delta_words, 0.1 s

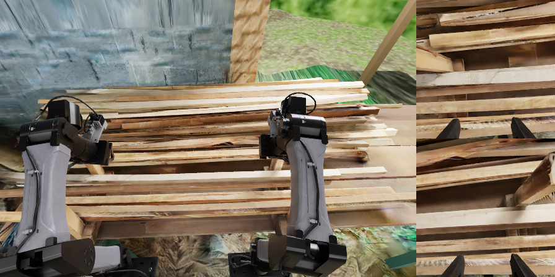R 199 523 403, -4 90 44, 100 6 -3, 49. L -341 517 382, -1 90 43, 100 3 -4, 53. Camera 807, 0 75 66, 100 0 0

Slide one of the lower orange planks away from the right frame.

R left 7 down 6 near 5 tipaway 1 cw 12 tipleft 5 close 4 L left 4 down 19 away 11 tipnear 2 cw 12 tipleft 5 close 1
